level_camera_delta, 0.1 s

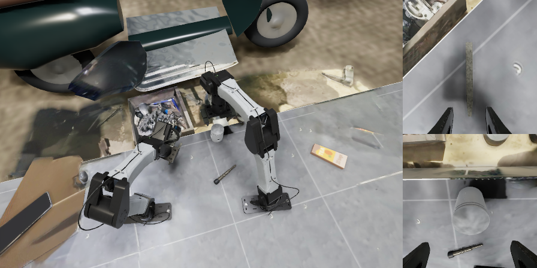R 62 837 517, 2 100 -7, 96 0 27, 92. L -146 910 397, 15 94 30, 89 0 -46, 38. Camera 973, -1 88 48, 100 1 0

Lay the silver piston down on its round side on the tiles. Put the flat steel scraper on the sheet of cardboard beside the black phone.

R499502500499500500500 L500500500500500500501
